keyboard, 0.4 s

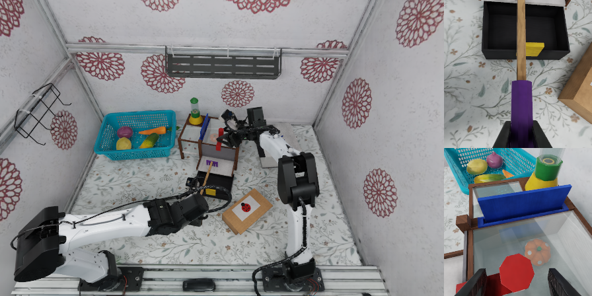R 15 715 670, -78 50 39, 43 -2 90, 59. L -81 765 352, 24 78 58, 96 -12 -23, 18. Camera 881, 1 77 64, 100 -2 0

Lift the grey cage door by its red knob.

R> a1 f1 x53 L> x14
